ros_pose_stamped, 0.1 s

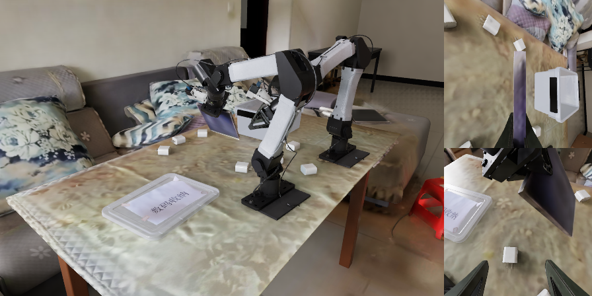R 166 116 176, 67 42 -61, 52 -86 -2, 72. L 323 154 195, 57 -50 -65, 10 -75 66, 10. Camera -533 988 553, 64 -66 -39, -71 -70 0
right_pose: {position: {x: 0.1665, y: 0.1164, z: 0.1765}, orientation: {x: -0.866, y: -0.237, z: -0.422, w: 0.127}}
right_gripper: {position: 0.0716}
left_pose: {position: {x: 0.3233, y: 0.1536, z: 0.1952}, orientation: {x: 0.896, y: 0.151, z: 0.263, w: 0.323}}
left_gripper: {position: 0.0098}

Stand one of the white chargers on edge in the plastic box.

right_pose: {position: {x: 0.1550, y: 0.1207, z: 0.1436}, orientation: {x: -0.842, y: -0.221, z: -0.480, w: 0.110}}
right_gripper: {position: 0.0719}
left_gripper: {position: 0.0000}
